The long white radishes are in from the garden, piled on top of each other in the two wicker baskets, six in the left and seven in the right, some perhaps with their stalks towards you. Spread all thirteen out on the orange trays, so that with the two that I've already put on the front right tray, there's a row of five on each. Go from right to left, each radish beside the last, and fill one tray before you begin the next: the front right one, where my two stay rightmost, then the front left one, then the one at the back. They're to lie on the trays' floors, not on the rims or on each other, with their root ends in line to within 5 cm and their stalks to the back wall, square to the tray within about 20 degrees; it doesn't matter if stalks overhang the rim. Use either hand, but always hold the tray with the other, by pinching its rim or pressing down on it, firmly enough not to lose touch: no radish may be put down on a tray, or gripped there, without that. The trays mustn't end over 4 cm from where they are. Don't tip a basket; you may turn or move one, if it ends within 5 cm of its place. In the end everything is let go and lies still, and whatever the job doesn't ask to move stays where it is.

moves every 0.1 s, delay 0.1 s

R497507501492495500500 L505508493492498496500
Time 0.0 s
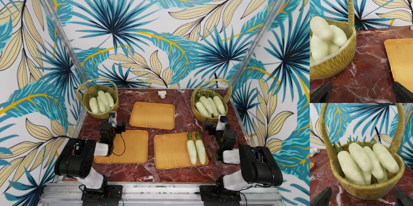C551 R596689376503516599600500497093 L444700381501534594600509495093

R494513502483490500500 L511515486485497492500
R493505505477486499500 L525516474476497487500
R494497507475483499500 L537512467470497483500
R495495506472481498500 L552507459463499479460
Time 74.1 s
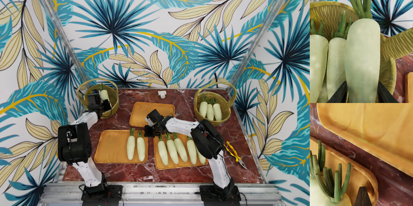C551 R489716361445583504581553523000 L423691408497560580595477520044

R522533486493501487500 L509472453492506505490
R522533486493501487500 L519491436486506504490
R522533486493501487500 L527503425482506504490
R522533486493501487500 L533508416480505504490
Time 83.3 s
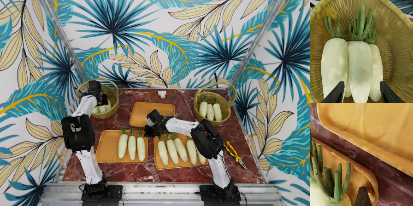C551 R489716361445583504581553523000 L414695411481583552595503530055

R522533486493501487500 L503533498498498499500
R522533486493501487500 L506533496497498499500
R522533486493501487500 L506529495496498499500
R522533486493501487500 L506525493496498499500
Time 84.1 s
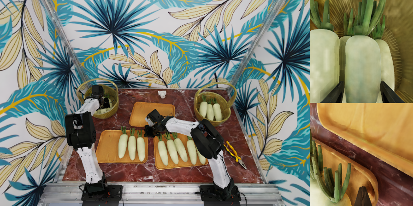C551 R489716361445583504581553523000 L414704412481584551595503530055

R522533486493502487500 L504512492496499500500
R522533486493501487500 L504511492496498500500
R522533486493501487500 L504511492496498500500
R522533486493501487500 L504511492496499499500
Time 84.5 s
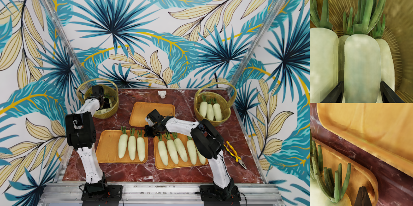C551 R489716361445583504581553523000 L414705412481584551595503531055

R522533486493501487500 L503511491496499499500
R522533486493501487500 L502510491496500499500
R522533486493501487500 L502510491495500499500
R522533486493501487500 L502510491495500499500
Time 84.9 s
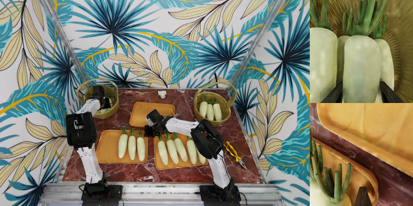C551 R489716361445583504581553523000 L415705413480583552595503532055

R522533486493501487500 L502510491495500499500
R522533486493501487500 L502510491495500499473
R522533486493501487500 L501510491495500500473
R522533486493501487500 L502509492495501499480
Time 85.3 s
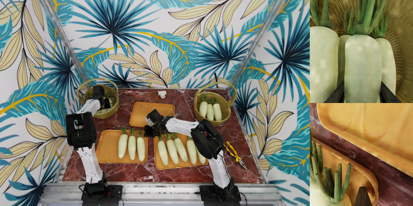C551 R489716361445583504581553523000 L415705412479583551595503532049

R522533486493501487500 L503509492495501499480
R522533486493501487500 L503509492496501499480
R522533486493501487500 L501493498499501500490
R522533486493501487500 L500478503502501500490
R522533486493501487500 L498465506506501502490
R522533486493501487500 L497452510511501503490
R522533486493501487500 L496444516522502507490
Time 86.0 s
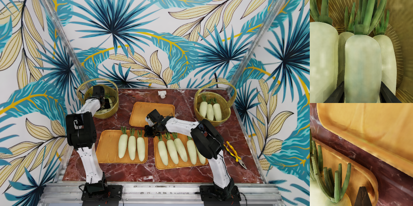C551 R489716361445583504581553523000 L415705411480585549595504532049

R522533486493501487500 L495436521532502511490
R522533486493501487500 L495432519539503514490
R522533486493501487500 L494431520542503516490
R522533486493501487500 L494428518540504515490
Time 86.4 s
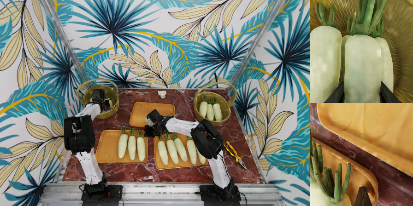C551 R489716361445583504581553523000 L415703410477576561595504531049

R522533486493501487500 L495426516536505514490
R522533486493501487500 L497422512529505512490
R522533486493501487500 L498417509525505511490
R522533486493501487500 L500420502516504506490
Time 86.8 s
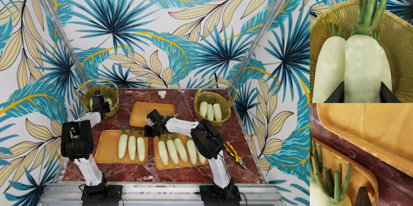C551 R489716361445583504581553523000 L416698408474562574596507528049

R522533486493501487500 L502427495507503502490
R522533486493501487500 L506437482497503497490
R522533486493501487500 L508445473489503495490
R522533486493501487500 L513455461489503494490
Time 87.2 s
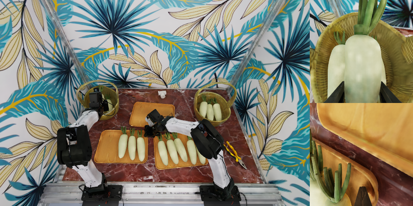C551 R489716361445583504581553523000 L417689404476566571597508525049

R522533486493501487500 L518468452490504494490
R522533486493501487500 L524482439489504494490
R522533486493501487500 L529492431487505493490
R522533486493501487500 L531498428487506493490
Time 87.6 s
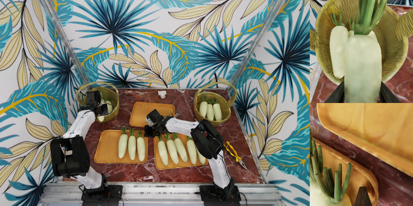C551 R489716361445583504581553523000 L421686389482579559598507520049

R522533486493501487500 L530499431489506494490
R523533486493501487500 L529502435492506495490
R522533486493501487500 L529504438493505495490
R522533486493501487500 L527506444496505495490
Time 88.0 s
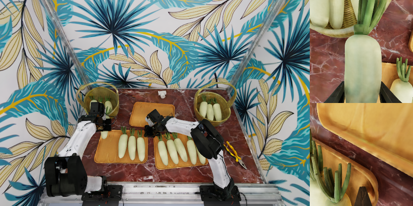C551 R489716361445583504581553523000 L432693363491591540599505512049

R522533486493501487500 L525506451498504496490
R522533486493501487500 L521503465501504497490
R522533486493501487500 L518501478504503497490
R522533486493501487500 L512502495508501497490
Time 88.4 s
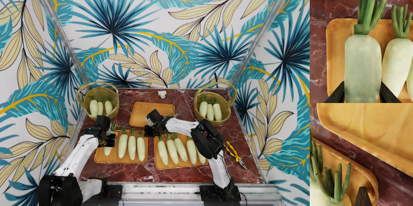C551 R489716361445583504581553523000 L441701340497597525600503503049

R522533486493501487500 L508506506510500498490
R522533486493501487500 L504502514511500498490
R522533486493501487500 L503496520512500498490
R522533486493501487500 L502488524513499498490
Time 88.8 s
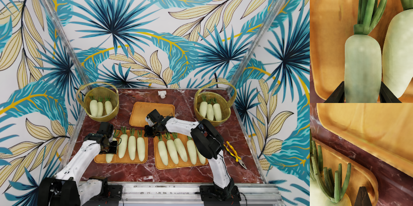C551 R489716361445583504581553523000 L443708334497598521600502501049

R522533486493501487500 L502486524513499498490
R522533486493501487500 L502485522512499498490
R522533486493501487500 L501486521512499498490
R522533486493501487500 L501486520511499498490
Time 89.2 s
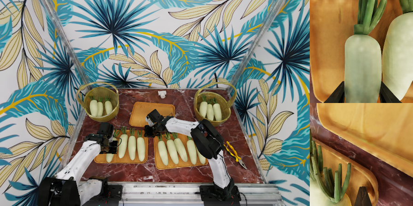C551 R489716361445583504581553523000 L443708334498597522600502501049

R522533486493501487500 L501486520511499498490
R522533486493501487500 L502486518510500499490
R522533486493501487500 L501487515509500499490
R522533486493501487500 L501489511507500499490
